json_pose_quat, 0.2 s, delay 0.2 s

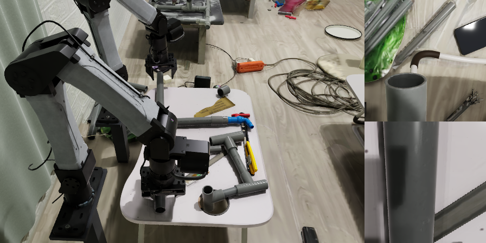R 210 -180 18, -3 17 -99, 99 11 -1, 57. L 157 386 26, 3 18 -98, 99 10 5, 74. Camera 275 -654 653, -3 77 -64, 100 4 0
{"right": {"position": [0.210, -0.180, 0.018], "rotation": [0.068, -0.664, -0.743, -0.052], "gripper": 0.057}, "left": {"position": [0.157, 0.386, 0.026], "rotation": [0.049, -0.668, -0.739, -0.076], "gripper": 0.074}}

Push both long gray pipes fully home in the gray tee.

{"right": {"rotation": [0.068, -0.663, -0.744, -0.053], "gripper": 0.058}, "left": {"position": [0.146, 0.379, 0.019], "rotation": [0.059, -0.670, -0.738, -0.052]}}
